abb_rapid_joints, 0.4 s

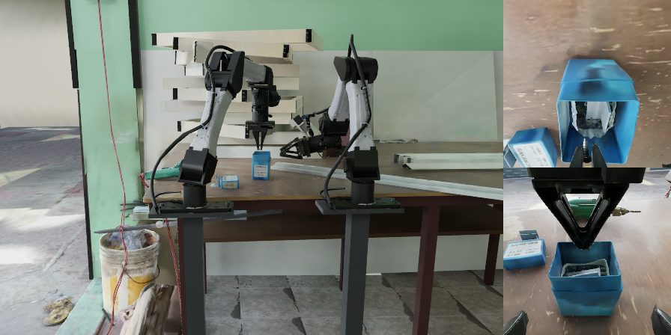R joints 1 105 48 5 -71 -50, 343 -60 96, 17 96 -25, 98 -18 -2, 91. L joints -30 123 113 -82 1 -21, 352 24 114, -2 0 -100, -15 -99 0, 5. Camera -1070 144 347, 98 -6 -21, -6 -100 0
T_ROB_R: MoveAbsJ [1.3,105.3,47.6,4.5,-71.2,-49.9], vmax, fine, tool0;
T_ROB_R: g_MoveTo 90.6;
T_ROB_L: MoveAbsJ [-30.0,122.5,112.8,-81.7,1.2,-21.1], vmax, fine, tool0;
T_ROB_L: g_MoveTo 5.4;

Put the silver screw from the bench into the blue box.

T_ROB_R: MoveAbsJ [1.3,105.6,47.0,4.8,-72.1,-49.7], vmax, fine, tool0;
T_ROB_R: g_MoveTo 91.8;
T_ROB_L: MoveAbsJ [-30.5,121.9,108.9,-78.1,1.0,-21.1], vmax, fine, tool0;
T_ROB_L: g_MoveTo 0.0;
